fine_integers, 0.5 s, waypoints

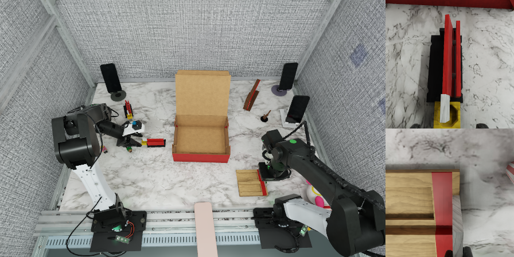R 138 -272 51, -2 0 -100, 0 -100 0, 6. L 331 261 46, 1 -70 -71, -100 0 -1, 43. Camera -144 30 856, 55 -1 -84, -2 -100 0
13767,-27152,5098,31413,-60,-266,594,33141,26064,4584,17647,-17693,7373,4305

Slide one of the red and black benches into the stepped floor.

14070,-27179,5102,31388,-72,-39,0,33374,25039,2714,17602,-17652,7245,4432
